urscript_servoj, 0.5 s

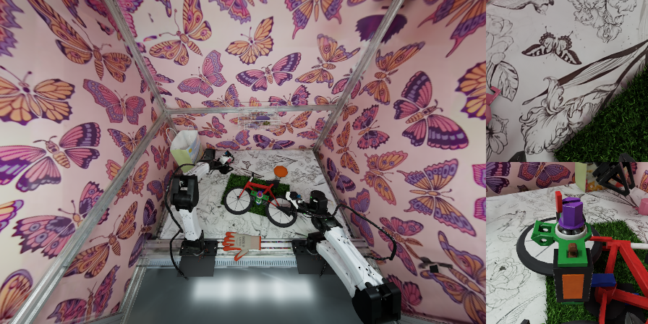R joints 11 36 18 -9 -54 -23, 183 -134 185, 38 89 -27, 92 -38 2, 58. L joints -6 115 82 -22 36 35, 479 157 120, 42 -64 -64, -81 -58 5, 58. Camera -116 49 883, 64 1 -77, 0 -100 -2
servoj([0.1935, 0.6295, 0.3191, -0.1543, -0.9411, -0.3932]) # right
rq_move(97) # right
servoj([-0.1058, 2.0004, 1.4310, -0.3753, 0.6352, 0.6155]) # left
rq_move(97) # left

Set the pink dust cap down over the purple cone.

rq_move(94) # right
servoj([-0.0631, 2.1813, 1.6242, -0.3586, 0.4909, 0.5207]) # left
rq_move(75) # left
